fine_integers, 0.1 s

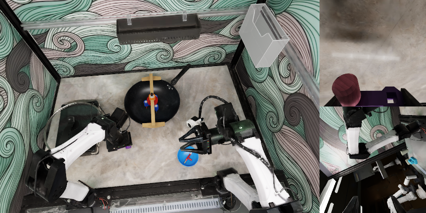R 108 -117 329, -13 99 -8, -41 -13 -90, 39. L 211 138 88, -1 -14 -99, 17 -98 13, 68. Camera -116 -31 968, 52 -2 -86, -9 -100 -3
10806,-11736,32869,-16475,2499,4303,3867,21094,13833,8810,29948,2525,-315,6809

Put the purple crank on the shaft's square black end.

10785,-11737,32857,-16475,2503,4313,3820,24505,12458,12623,29624,1095,2951,2672
